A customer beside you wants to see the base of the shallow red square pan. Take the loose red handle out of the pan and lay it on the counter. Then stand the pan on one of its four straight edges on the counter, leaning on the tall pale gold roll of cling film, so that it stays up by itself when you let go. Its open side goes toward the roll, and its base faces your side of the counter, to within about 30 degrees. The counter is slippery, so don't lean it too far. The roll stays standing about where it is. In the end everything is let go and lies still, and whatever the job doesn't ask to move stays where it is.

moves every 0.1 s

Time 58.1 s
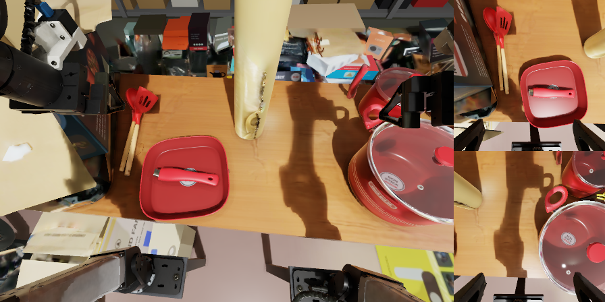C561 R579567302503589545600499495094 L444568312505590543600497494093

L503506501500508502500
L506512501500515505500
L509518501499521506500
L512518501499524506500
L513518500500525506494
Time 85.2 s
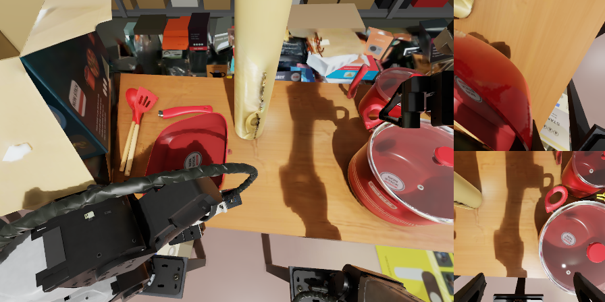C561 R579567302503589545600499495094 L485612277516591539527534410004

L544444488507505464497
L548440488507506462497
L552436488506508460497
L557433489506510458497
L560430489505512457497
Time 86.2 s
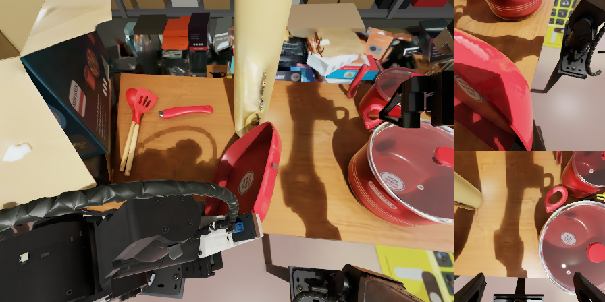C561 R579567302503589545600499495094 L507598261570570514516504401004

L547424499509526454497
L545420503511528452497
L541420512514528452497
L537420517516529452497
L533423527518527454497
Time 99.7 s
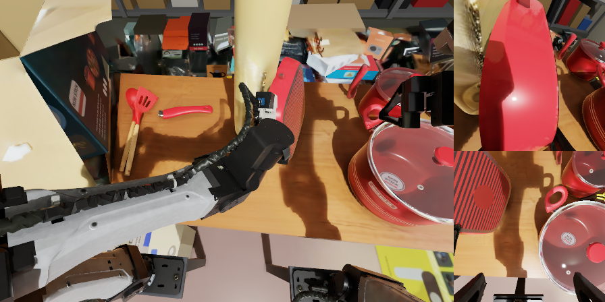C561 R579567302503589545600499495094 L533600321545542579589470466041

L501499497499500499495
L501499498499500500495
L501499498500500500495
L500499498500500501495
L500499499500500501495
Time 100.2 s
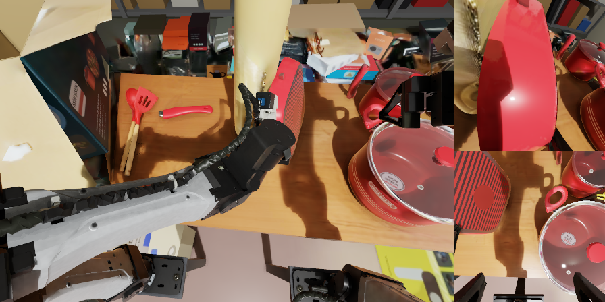C561 R579567302503589545600499495094 L533600320545542579589469466038

L500499495500508501508
L499499490500516500500
L495500487500521500500
L490500486500523500500
L488501487500523500508
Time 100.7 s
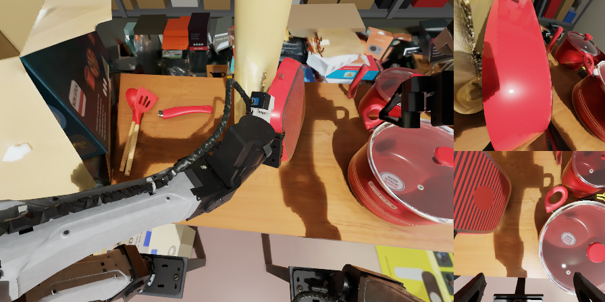C561 R579567302503589545600499495094 L531600318558542570582467453037

L487503486500524500500
L486504486500525500500
L486504486500525500508
L487504485500526500500
L487505483500526500500
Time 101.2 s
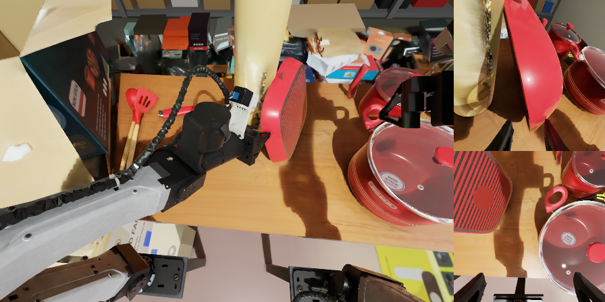C561 R579567302503589545600499495094 L523599318572541556569466436035

L485508482499527501508
L484509481499527501500
L484508481498527500500
L485506481498527500508
L485505483498526499500
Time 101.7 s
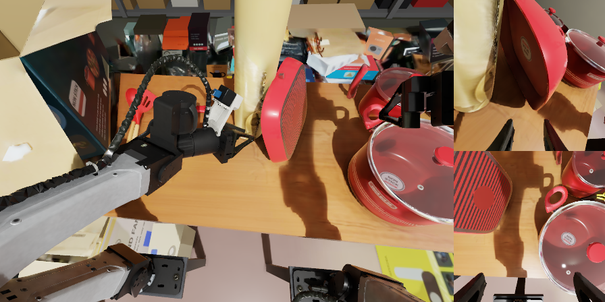C561 R579567302503589545600499495094 L515601316583542536552465422033

L486503486498526499500
L485505487497525498508
L485505487496525498500
L484504486496524498500
L484502485496524497508
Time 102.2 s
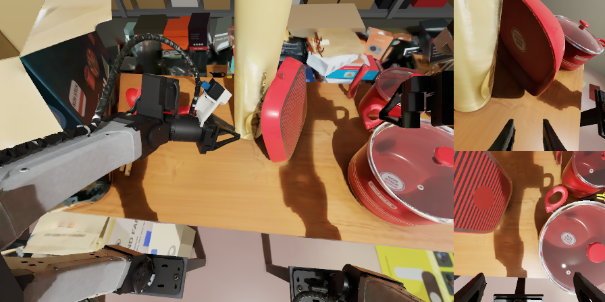C561 R579567302503589545600499495094 L507601318589543516533465412031

L485501485496522497500
L486500485495521496500
L487500485494520496508
L487498486494519495500
L490497488494514495500
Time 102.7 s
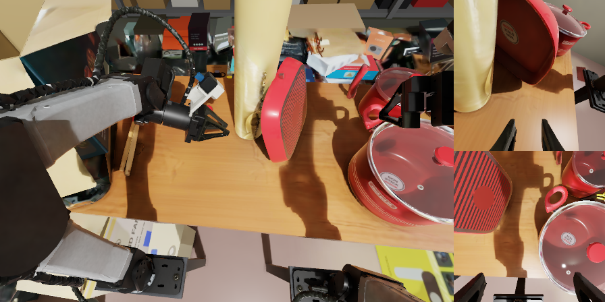C561 R579567302503589545600499495094 L502602321590544497514465407029

L493497489494510494508
L496496490495506494500
L497495494495504494500
L497495498495503495508
L497495501495502495500
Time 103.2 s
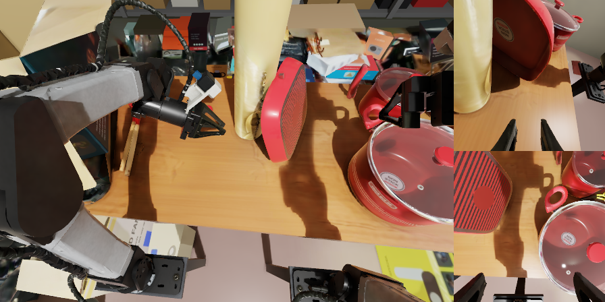C561 R579567302503589545600499495094 L500602322589544491507467406027

L497495502495502495500
L498496498494501495508
L499496495494501495500
L499497493494500495500
L500497494494500495508
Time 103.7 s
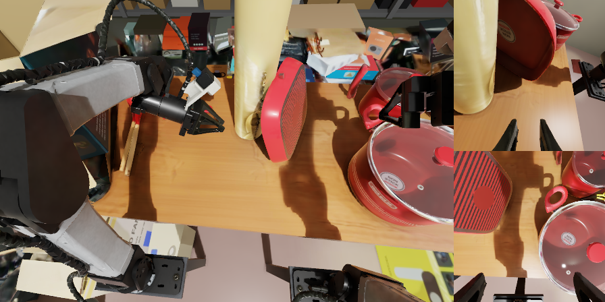C561 R579567302503589545600499495094 L500601323589544490505468405025

L500497494494500495500
L500497494494500495500
L500497494493500495508
L500497494493499495500
L500497494493499495500
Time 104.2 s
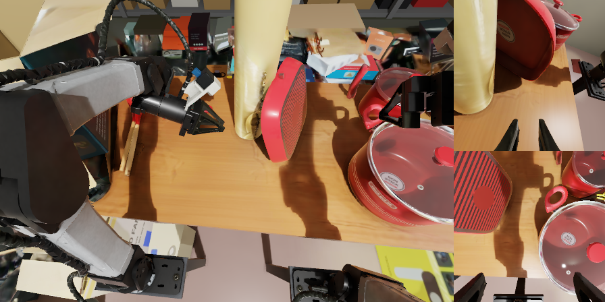C561 R579567302503589545600499495094 L500601323589544490505468405023

L500497495493499495508
L500497495494499495500
L500497495494499495500
L500497495494499495508
L500497495494499495500
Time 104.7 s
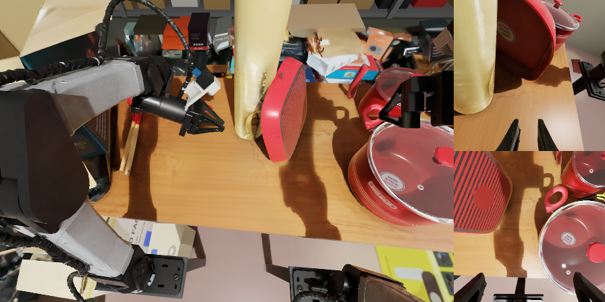C561 R579567302503589545600499495094 L500601323589544490505468405021

L500497495494499495500
L500497495494500495508
L500499494494500496500
L500501495495500498500
L500501496497500499508
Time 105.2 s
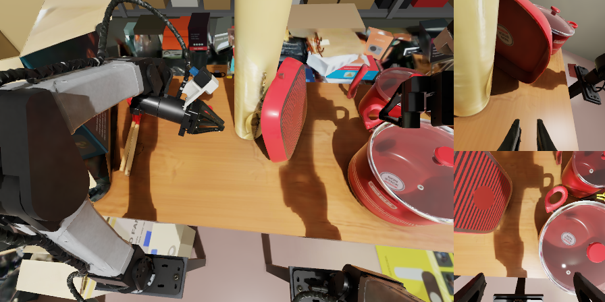C561 R579567302503589545600499495094 L500600322591540489505464407019

L500501497
L500502497
L500502497498500499508
L500502497
L500502497
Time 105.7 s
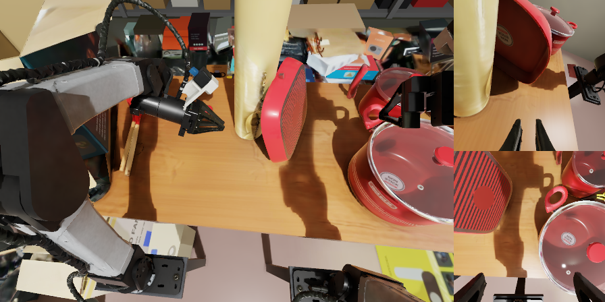C561 R579567302503589545600499495094 L500600322591540489504464407017

L499501497498500500508
L499501498
L499501498
L500501498498500500508
L500501498
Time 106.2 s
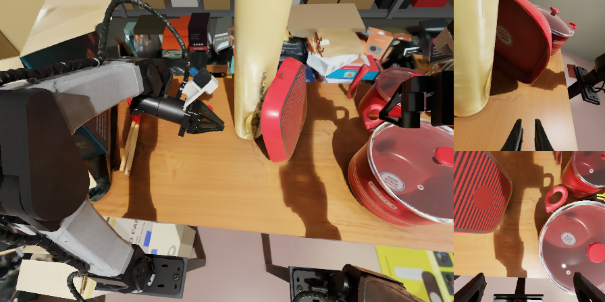C561 R579567302503589545600499495094 L500600322591540489504464407015

L505499507500493499525
L509496515502485499525
L513491513503481499525
L515480514507480499512
L518478513508478500521
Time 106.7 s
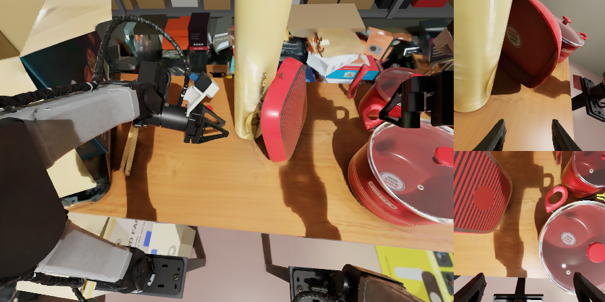C561 R579567302503589545600499495094 L502601321592539502519460410053

L517482513506476501515
L516485512505472502523
L515484514505469501516
L514484513506467501516
L513484514506465501508
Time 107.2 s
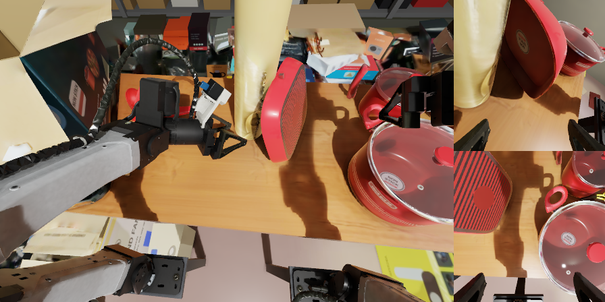C561 R579567302503589545600499495094 L509601317586543526544460419085

L511484514506464501506
L509484514507463500500
L507483514507463500500
L505482514508463499500
L505480513509463499500
